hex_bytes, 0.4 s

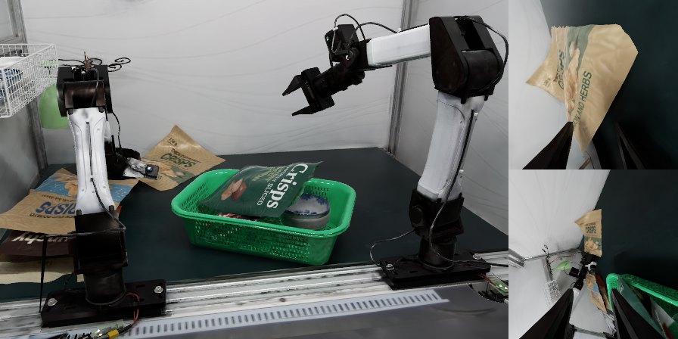R 95 245 1105, -70 52 49, 42 85 -31, 48. L -340 474 1194, 28 60 75, -19 80 -56, 56. Camera 507, 0 36 93, 100 0 0

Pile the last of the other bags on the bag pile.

8008008008008008007318097758CB8008008005CF
